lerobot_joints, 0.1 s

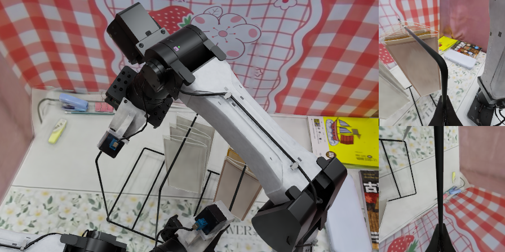R joints 47 108 125 -77 -13 -111, 269 118 300, 17 51 -84, 26 80 54, 3. L joints -95 55 39 -14 -42 -18, 86 -74 236, 61 -71 -36, -77 -64 -5, 3. Camera -87 -29 803, 56 4 -83, 7 -100 0
{"right_j1.pos": 47.2, "right_j2.pos": 107.8, "right_j3.pos": 125.2, "right_j4.pos": -77.0, "right_j5.pos": -12.8, "right_j6.pos": -111.2, "right_grip.pos": 4, "left_j1.pos": -95.4, "left_j2.pos": 54.6, "left_j3.pos": 39.3, "left_j4.pos": -13.9, "left_j5.pos": -42.1, "left_j6.pos": -18.1, "left_grip.pos": 3}

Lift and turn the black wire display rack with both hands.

{"right_j1.pos": 47.5, "right_j2.pos": 106.9, "right_j3.pos": 125.8, "right_j4.pos": -76.6, "right_j5.pos": -12.8, "right_j6.pos": -110.7, "right_grip.pos": 0, "left_j1.pos": -95.4, "left_j2.pos": 53.6, "left_j3.pos": 40.4, "left_j4.pos": -12.5, "left_j5.pos": -42.7, "left_j6.pos": -18.1, "left_grip.pos": 0}
